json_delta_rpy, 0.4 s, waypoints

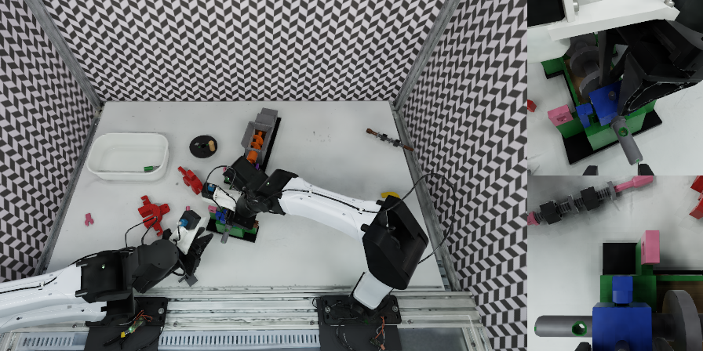R 221 35 117, 11 48 -87, 97 -25 -1, 33. L 149 95 163, 67 -56 -49, -64 -77 0, 22. Camera -119 -39 880, 52 -1 -85, -1 -100 1

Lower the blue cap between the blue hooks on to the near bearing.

{"right": {"position": {"x": 0.5, "y": 0.6, "z": 6.5}, "rotation": {"roll": 2.5, "pitch": -0.6, "yaw": 0.0}, "grip": 0.00}, "left": {"position": {"x": 0.0, "y": 0.0, "z": -0.1}, "rotation": {"roll": 0.1, "pitch": 0.0, "yaw": 0.0}}}
